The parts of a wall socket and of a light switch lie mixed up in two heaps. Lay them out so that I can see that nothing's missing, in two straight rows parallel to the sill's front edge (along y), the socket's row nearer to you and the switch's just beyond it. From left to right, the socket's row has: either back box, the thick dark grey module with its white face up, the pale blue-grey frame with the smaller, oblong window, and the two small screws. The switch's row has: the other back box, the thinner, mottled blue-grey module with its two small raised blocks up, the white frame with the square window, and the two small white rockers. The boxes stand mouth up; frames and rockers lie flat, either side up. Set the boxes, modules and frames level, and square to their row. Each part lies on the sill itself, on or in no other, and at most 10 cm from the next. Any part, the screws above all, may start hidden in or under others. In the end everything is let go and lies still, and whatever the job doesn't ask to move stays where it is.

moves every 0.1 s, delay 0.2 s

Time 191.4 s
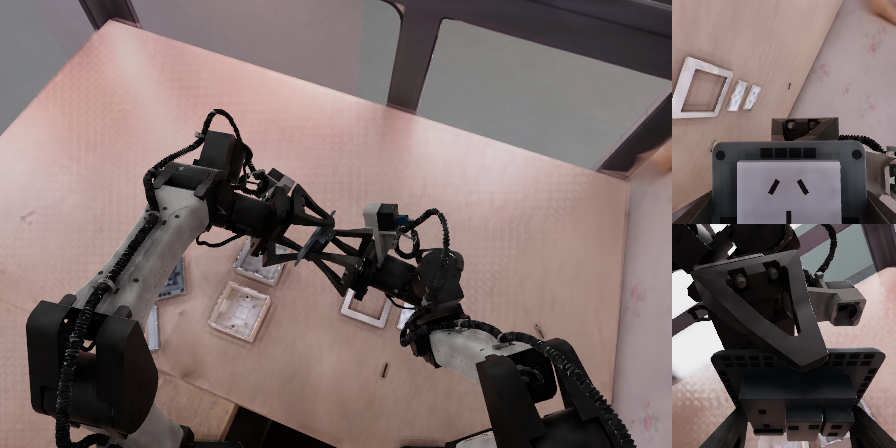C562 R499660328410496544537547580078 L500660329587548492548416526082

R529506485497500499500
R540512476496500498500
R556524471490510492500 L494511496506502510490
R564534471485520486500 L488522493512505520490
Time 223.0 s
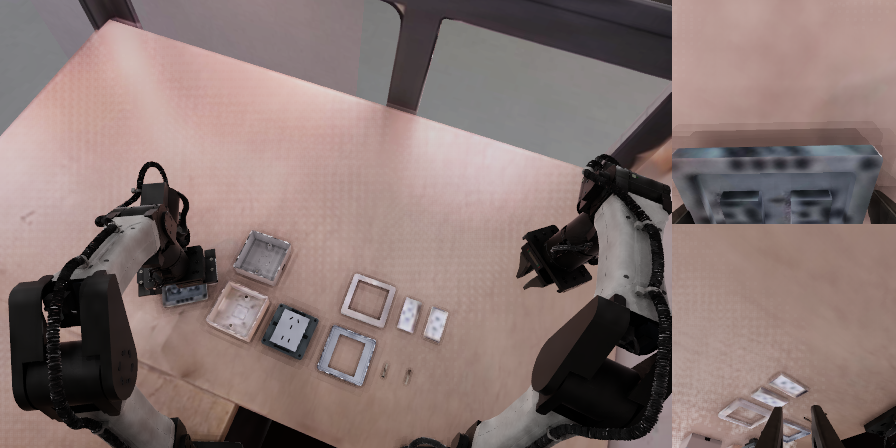C562 R587680317481598492536500407017 L435707327500600499598500518083

L499499501500500500488
L499493500500500500488
L499488499499500500488
L499477498
L500467497
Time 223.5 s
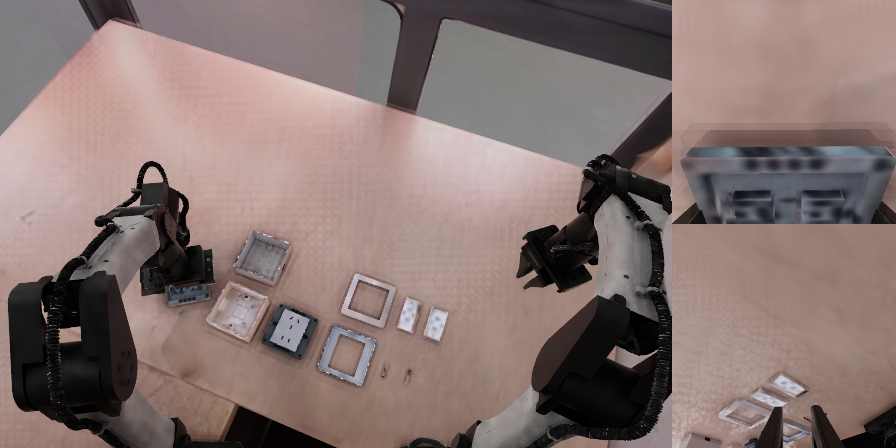C562 R587680317481598492536500407017 L435707327500600499598500518082

L500463496
L500464493497500500490
L500474492496500500490
L501482490495500500490
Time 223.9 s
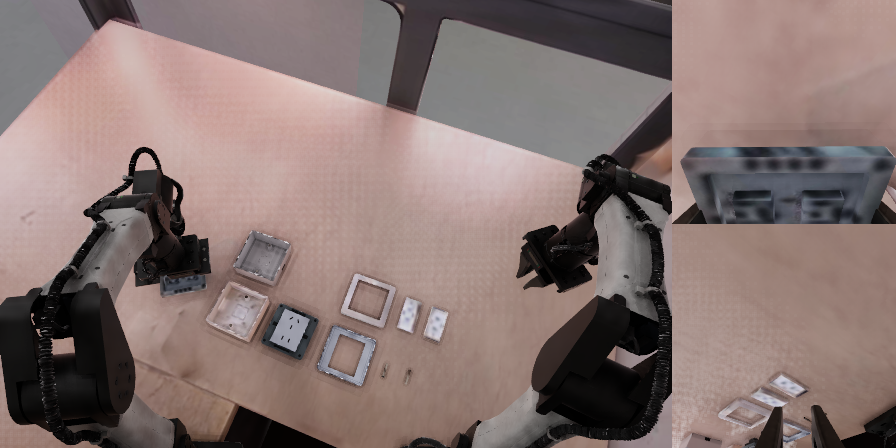C562 R587680317481598492536500407017 L435696330500600504598499518082

L500490490495500500490
L500494491495500500490
L500496493496500500490
L500496494497500500490
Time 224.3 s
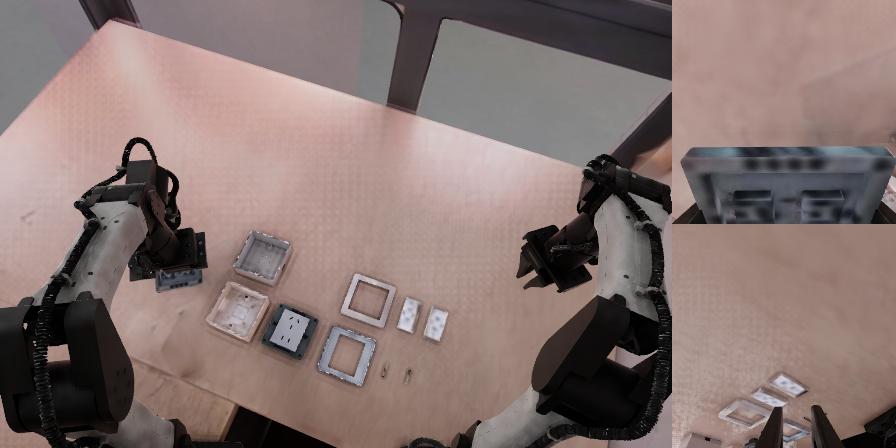C562 R587680317481598492536500407017 L435693329500600502598500518082

L500496496
L500496496
L500497496
L500499497
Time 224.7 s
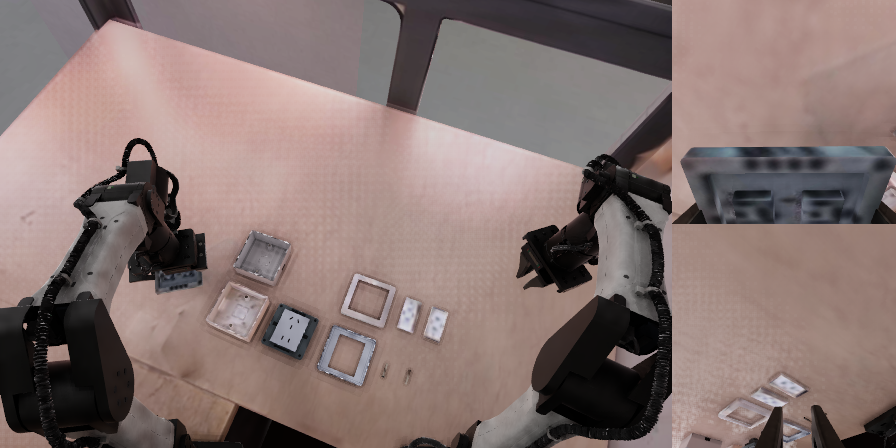C562 R587680317481598492536500407017 L435692328500600501598500518082

L500500497
hold
hold
hold
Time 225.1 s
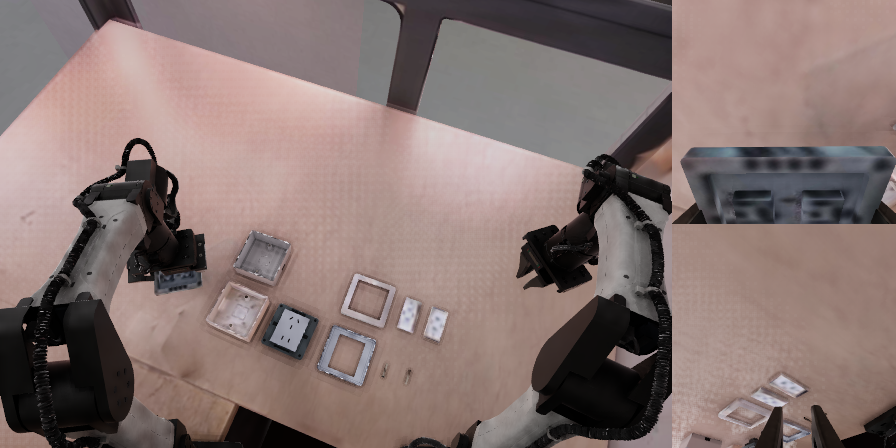C562 R587680317481598492536500407017 L435692327500600499598500518082

hold
L512500502500502500490
L524500502500504500490
L546501502500510500490
L561502502500513500490
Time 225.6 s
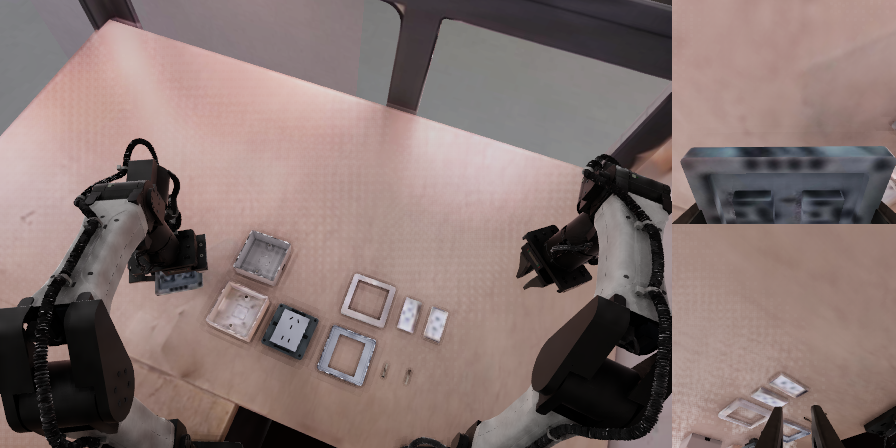C562 R587680317481598492536500407017 L440692328500600499599500513082

L569502501499515500490
L570503502499515500490
L568506502498514501490
L567512500495514502490
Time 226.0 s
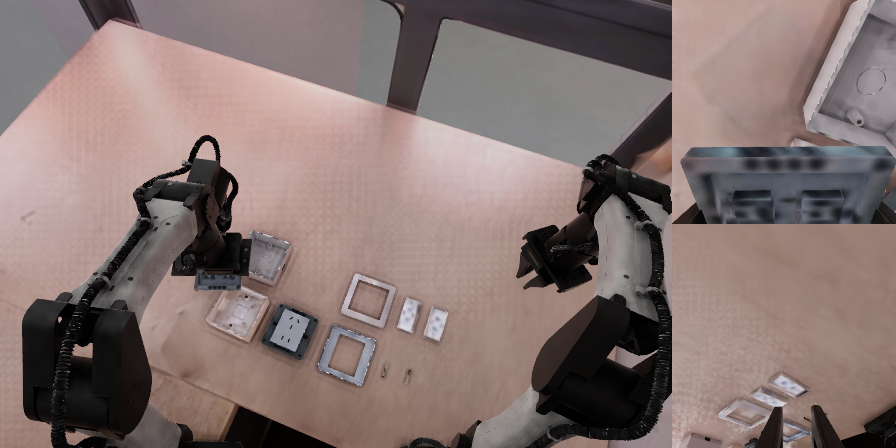C562 R587680317481598492536500407017 L460690328501600502600499493082

L567517500494514502490
L567517502495514502490
L559524504497512502490
L552533506499510501490
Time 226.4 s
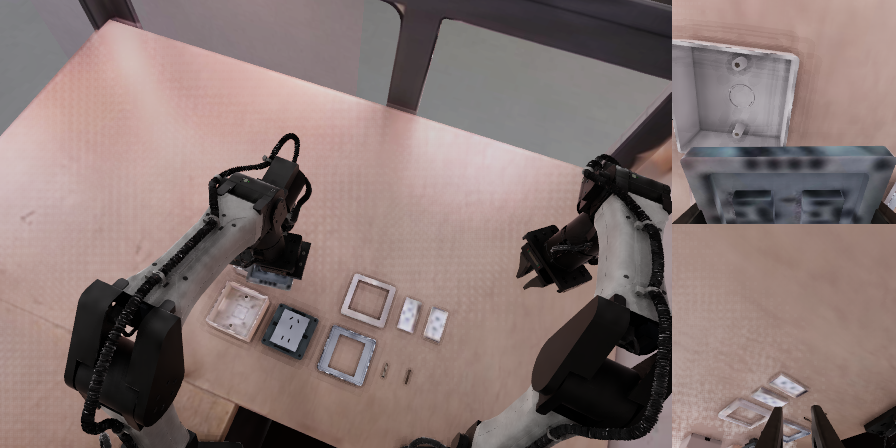C562 R587680317481598492536500407017 L488690329502600502595499469082

L530542504498504502490
L515547506
L505542508
L500540504499497501490
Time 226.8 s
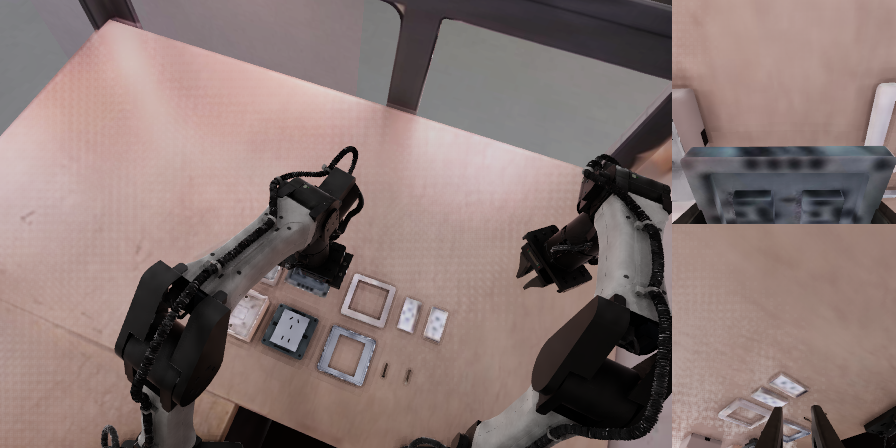C562 R587680317481598492536500407017 L498696328501600501592500460082

L497538500497497502490
L496537498496497503490
L496532499497497503490
L496529499497497502490
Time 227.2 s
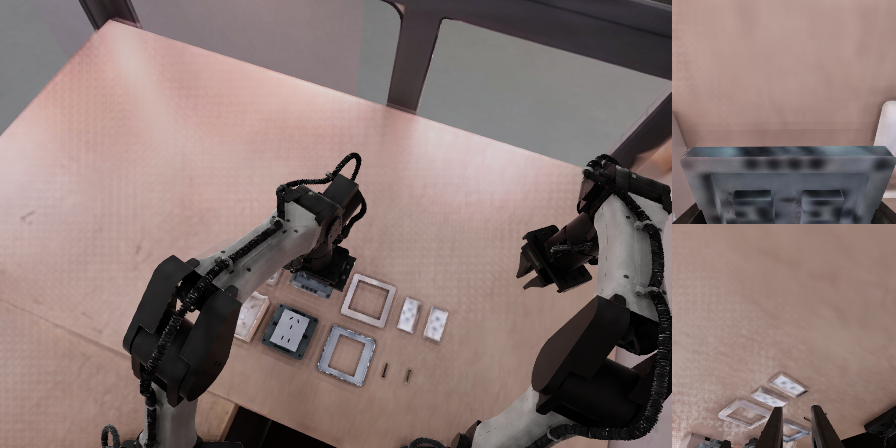C562 R587680317481598492536500407017 L498700328501600501592500460082

L496526500497497502490
L496525499497497502490
L496525499497497502490
L496525499497497502490
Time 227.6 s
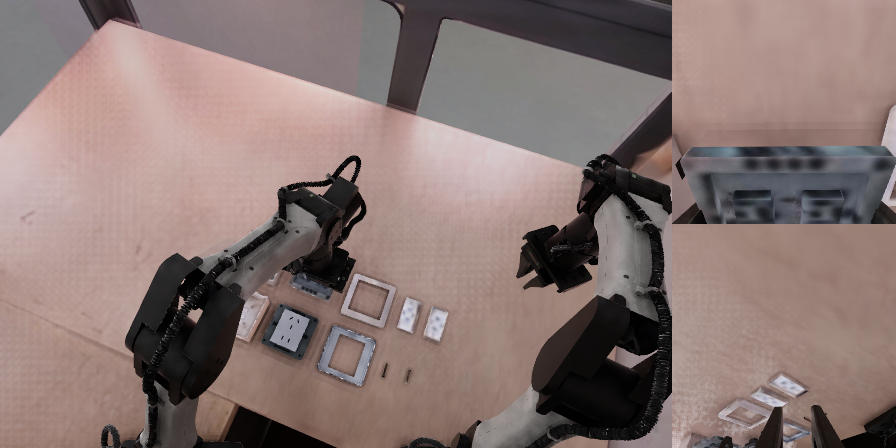C562 R587680317481598492536500407017 L498701328501600501592500460082

L496522499497497502490
L497513500499498501490
L499504502
L500499502
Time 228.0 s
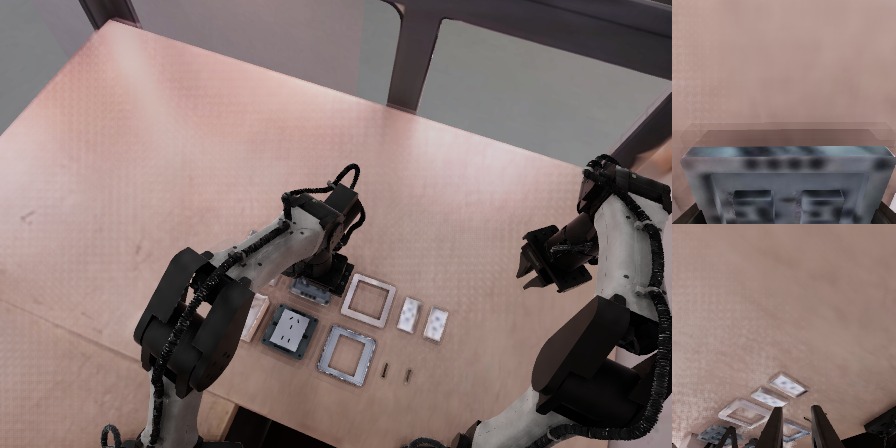C562 R587680317481598492536500407017 L497707327498600497592500461082

L500499502
L499499502
hold
hold
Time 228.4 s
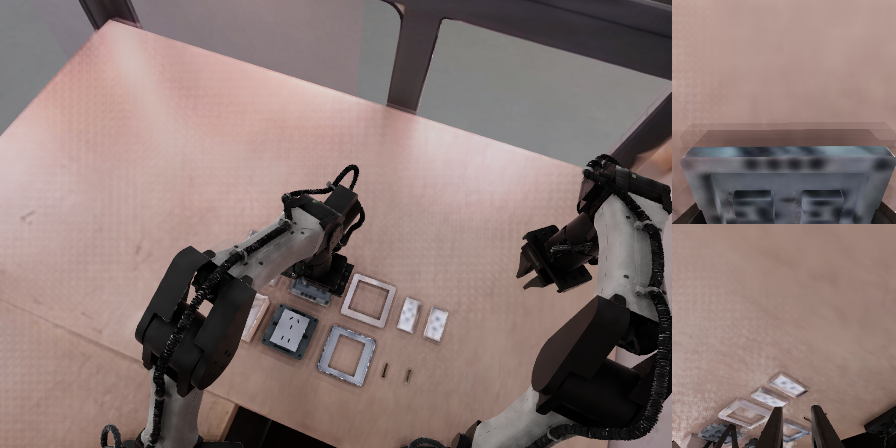C562 R587680317481598492536500407017 L497707327499600498592500462082

hold
hold
L499499500500500500514
L499498500500500501513
L500497500500500501510
